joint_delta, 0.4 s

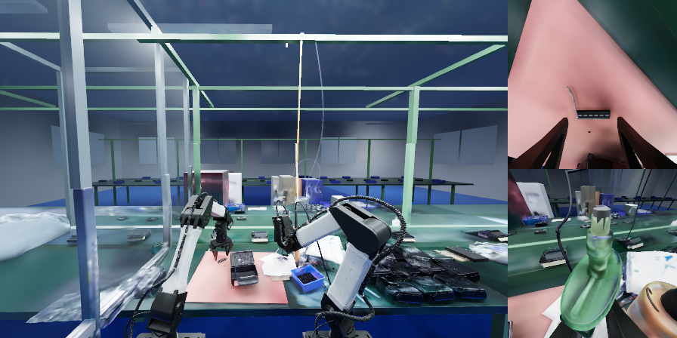R joints 34 73 32 19 47 17, 352 -169 190, 93 -25 -26, -26 -97 0, 24. L joints -12 125 95 -61 -1 -49, 404 177 33, 0 1 -100, 61 -79 -1, 66. Camera -417 4 562, 100 -1 -6, -1 -100 0

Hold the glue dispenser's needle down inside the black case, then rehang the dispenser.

R498496499496492500513 L501500494507502500501
